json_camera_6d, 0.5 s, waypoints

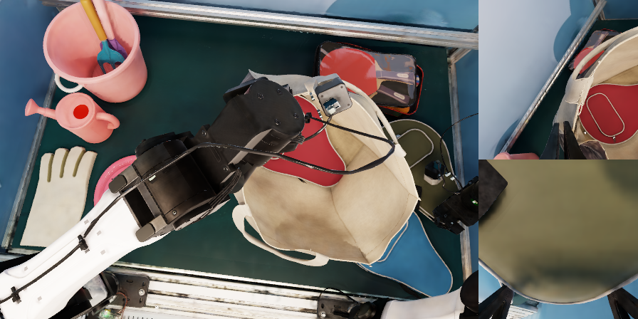R 523 126 746, 12 43 90, 82 -55 15, 97. L 65 -100 456, 46 -60 66, 47 79 39, 6. Camera 803, 1 -25 -97
{"right": {"position": [0.523, 0.126, 0.746], "rotation": [-0.561, -0.717, 0.414, 0.819, -0.553, 0.153], "gripper": 0.097}, "left": {"position": [0.065, -0.100, 0.456], "rotation": [0.755, -0.134, -0.641, 0.471, 0.791, 0.390], "gripper": 0.006}}

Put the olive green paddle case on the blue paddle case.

{"right": {"position": [0.525, 0.128, 0.758], "rotation": [-0.562, -0.714, 0.418, 0.820, -0.548, 0.167], "gripper": 0.097}, "left": {"position": [0.067, -0.098, 0.456], "rotation": [0.753, -0.132, -0.644, 0.467, 0.796, 0.384], "gripper": 0.000}}
